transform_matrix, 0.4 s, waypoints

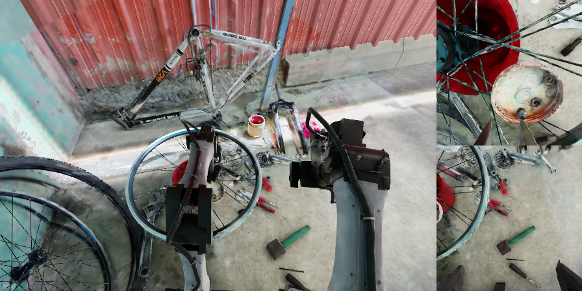R 279 -180 423, 48 0 -87, -3 -100 -1, 92. L 386 133 243, 10 6 -99, -36 -93 -9, 25. Camera -64 49 924, 68 4 -73, 3 -100 -3
right matrix: 0.874 -0.027 0.485 0.279 -0.029 -1.000 -0.003 -0.180 0.485 -0.012 -0.875 0.423; gripper: 0.092
left matrix: 0.927 -0.362 0.102 0.386 -0.369 -0.928 0.058 0.133 0.074 -0.092 -0.993 0.243; gripper: 0.025

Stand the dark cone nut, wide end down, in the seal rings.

right matrix: 0.874 -0.027 0.486 0.279 -0.030 -1.000 -0.002 -0.180 0.486 -0.013 -0.874 0.423
left matrix: 0.861 -0.484 0.156 0.351 -0.500 -0.861 0.094 0.125 0.089 -0.159 -0.983 0.228; gripper: 0.021
